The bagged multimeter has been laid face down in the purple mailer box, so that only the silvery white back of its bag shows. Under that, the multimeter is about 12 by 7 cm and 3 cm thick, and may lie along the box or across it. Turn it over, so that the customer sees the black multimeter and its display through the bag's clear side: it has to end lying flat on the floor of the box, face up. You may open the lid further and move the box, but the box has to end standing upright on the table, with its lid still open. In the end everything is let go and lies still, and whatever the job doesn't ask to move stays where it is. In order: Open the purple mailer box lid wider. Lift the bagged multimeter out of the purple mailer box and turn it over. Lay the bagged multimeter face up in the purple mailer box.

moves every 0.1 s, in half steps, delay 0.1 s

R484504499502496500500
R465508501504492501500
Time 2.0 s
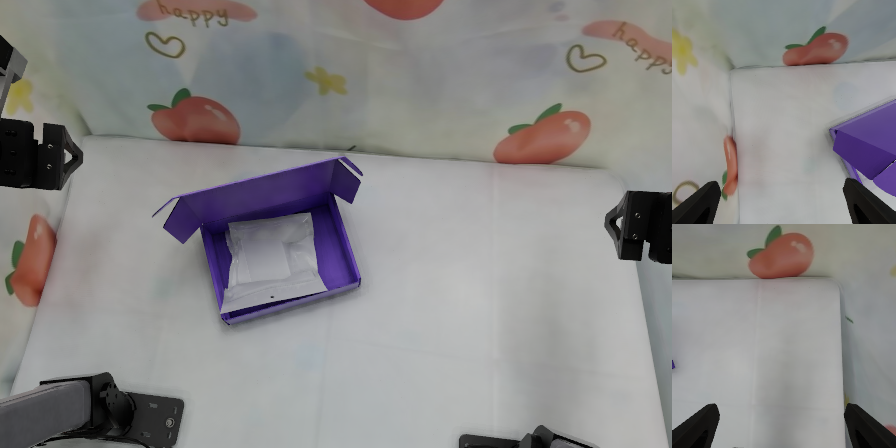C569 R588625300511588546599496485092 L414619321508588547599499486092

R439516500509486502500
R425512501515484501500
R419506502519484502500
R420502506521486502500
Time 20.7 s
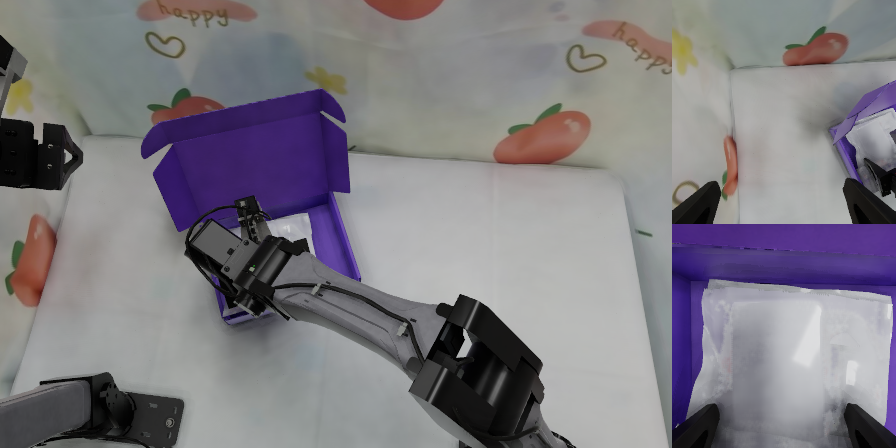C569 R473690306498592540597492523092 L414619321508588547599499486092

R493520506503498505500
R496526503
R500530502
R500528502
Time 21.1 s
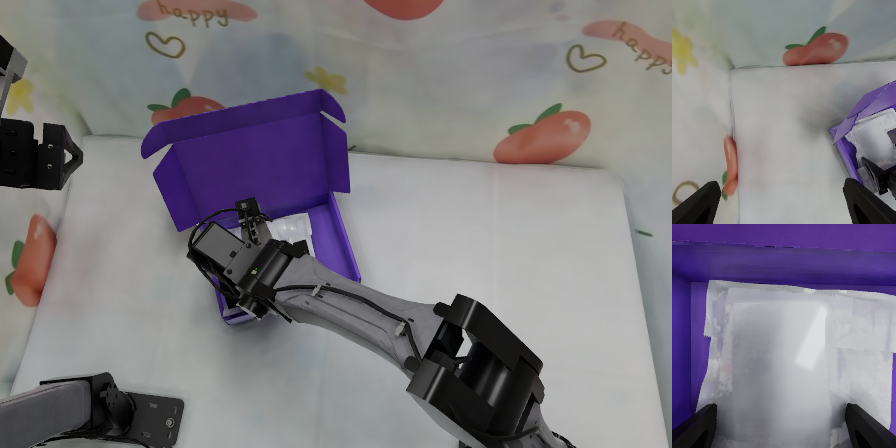C569 R472691307496591541597494523092 L414619321508588547599499486092

R498526502
R496526503
R498524502
R500526502
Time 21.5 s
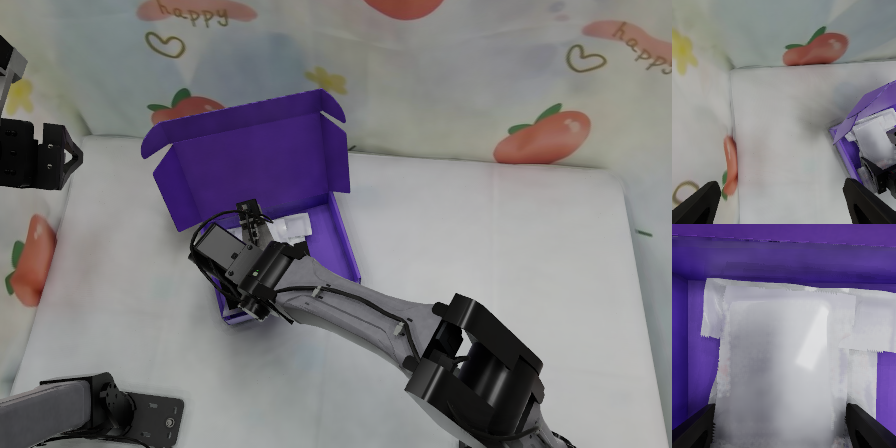C569 R472692307495591541597494523092 L414619321508588547599499486092

R500524502
R500524502
R500522502
R500522502
R500522502
R500522502
R500522502
R500522502
R500522502
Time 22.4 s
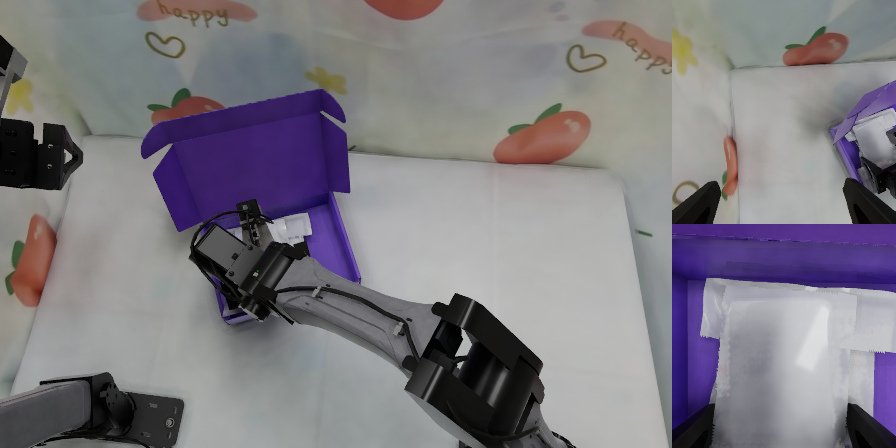C569 R472692307495591542597495523092 L414619321508588547599499486092

R500520502
R500518502
R500516502
R502514500
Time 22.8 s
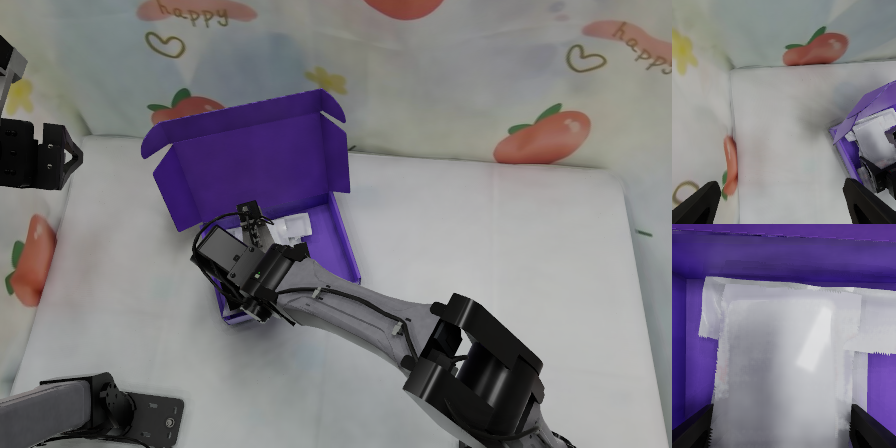C569 R471693307494591542597495524092 L414619321508588547599499486092

R502514500
R502514500
R502514500
R504514499
R504514499
R504514499
R504514499
R504514499
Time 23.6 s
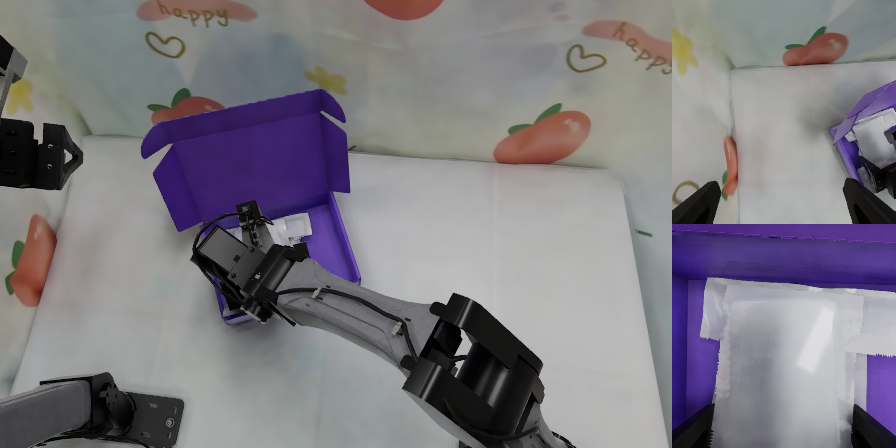C569 R471693307494590542597495524092 L414619321508588547599499486092

R504512499
R504512499
R502512498498500498460
R502512498498500498460
R502512498497500496460
R504512497497500496460
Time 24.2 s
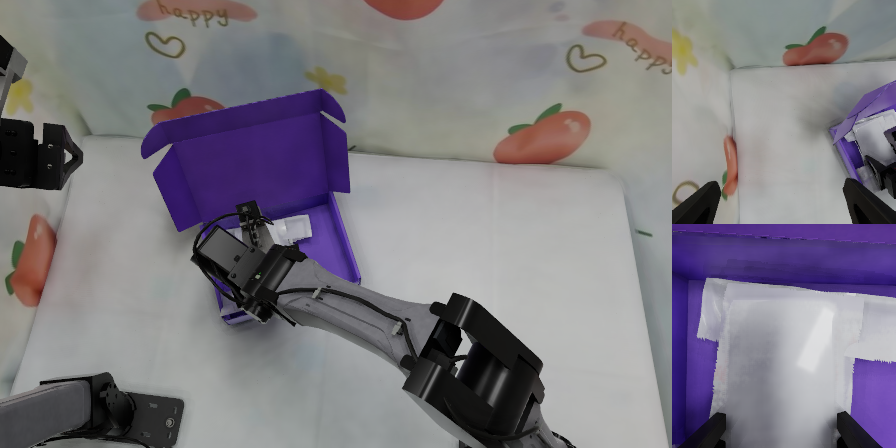C569 R471693307494590542597495524067 L414619321508588547599499486092

R504512497497500496460
R504512497497500496460
R504504497
R504496497
R504470497
R504444497
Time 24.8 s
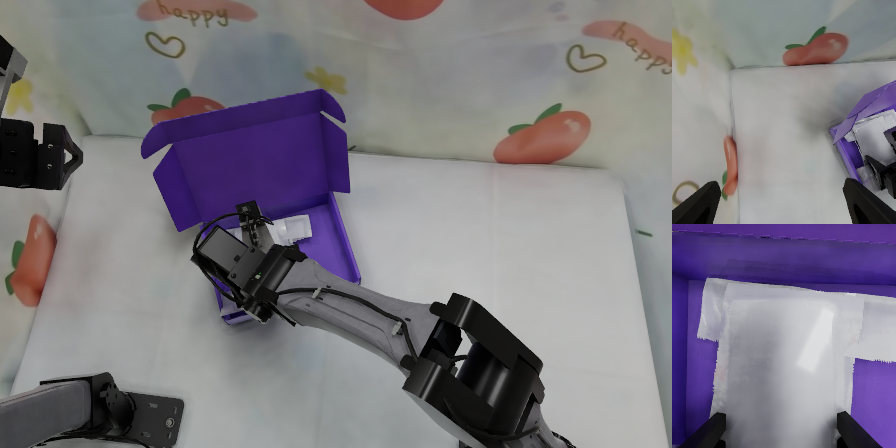C569 R471693307494590542597495525068 L414619321508588547599499486092

R504414499494504501490 L504500499504504499500
R504390501493508506490 L506500499507506496500
R504402501495510507490 L506500499507506496500
R512400500489518515490 L517494494517516492500
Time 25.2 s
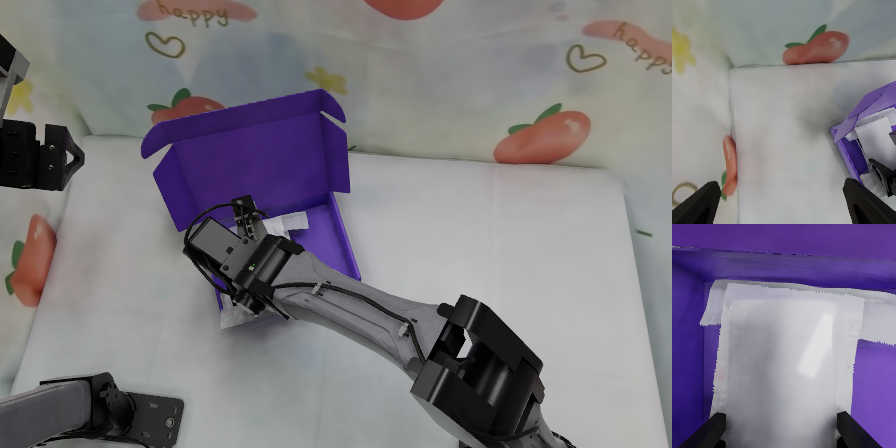C569 R470686306494592538597496525068 L414621321508588546599498485092

R522394498484528522490 L523486491527522490500
R526378499477538529490 L534484487534530487500
R526364499477542535490 L541478490540534484500
R525360495475544540490 L551478492543538483500
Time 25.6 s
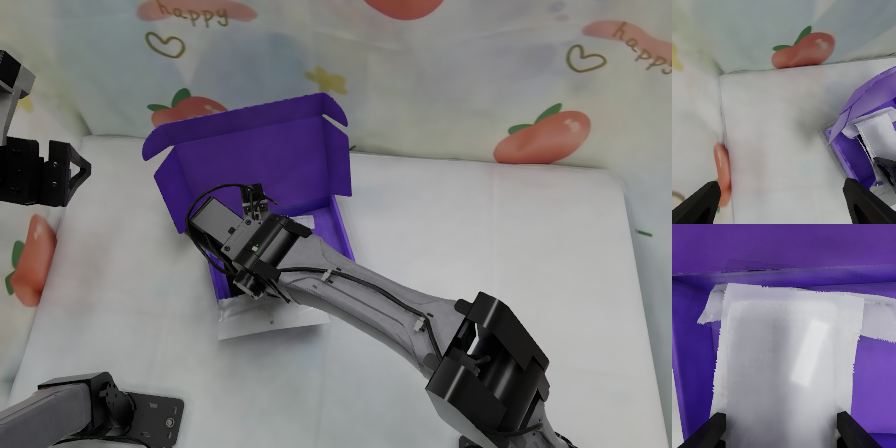C569 R473680306492596528599505513068 L417622317517583554597495476092

R526366489473544540490 L556478493543540481500
R528374486471544539490 L564478491543540481500
R527380484469544539490 L567474490543542481500
R529382484469542539490 L573474487543542479500
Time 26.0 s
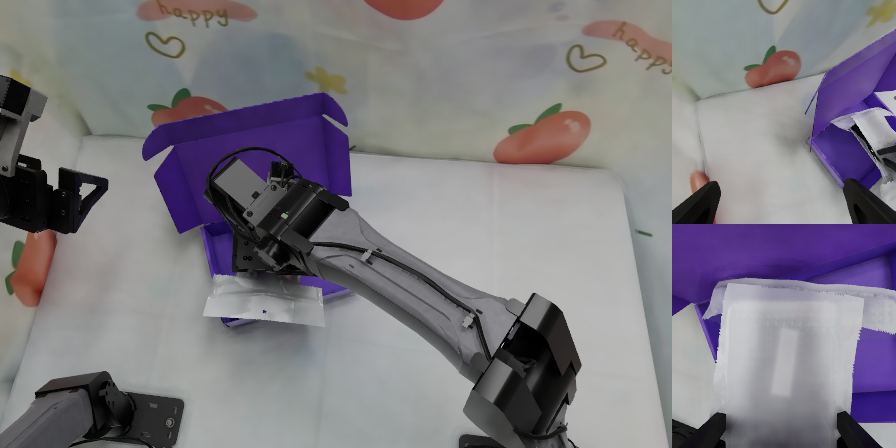C569 R476669306482597517598520491068 L423623314533571561592491461092

R531382481469542539490 L576474484543544479500
R531380481470542541490 L582476481543544479500
R532380479470542543490 L588476480543546479500
R534384477470542543490 L593474477542546477500
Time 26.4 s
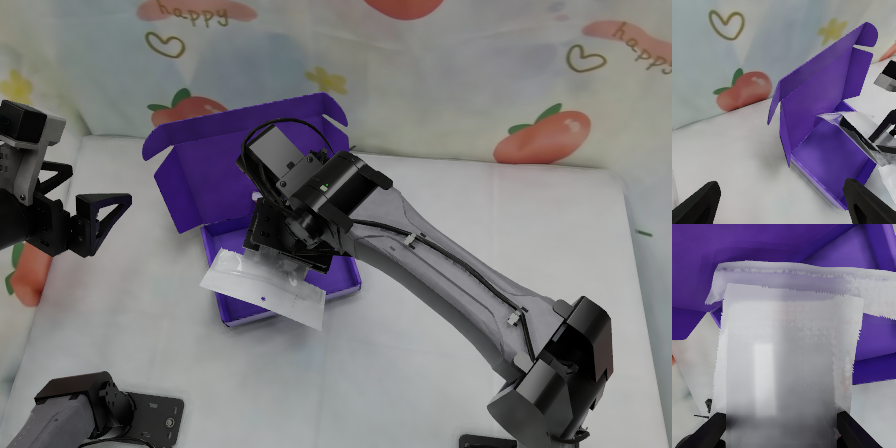C569 R481661306470595507590531468068 L432624310550558564583490445092

R537392472468540541490 L591472477542546477500
R540406467465538538490 L593474475542544475500
R540416467463536538490 L595474475540544474500
R544420466461536539490 L597476474537542472500
